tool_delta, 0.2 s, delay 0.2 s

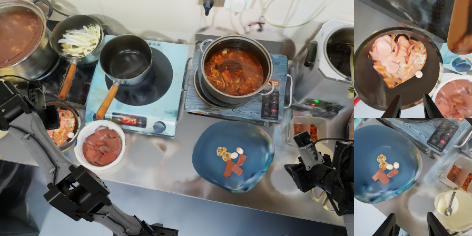R 337 810 136, -23 87 44, 90 2 44, 46. L -398 847 277, -7 96 26, 98 1 22, 31. Camera 1018, 0 95 32, 100 0 0

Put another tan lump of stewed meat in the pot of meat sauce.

R520475536501496495501 L488553456499502500499
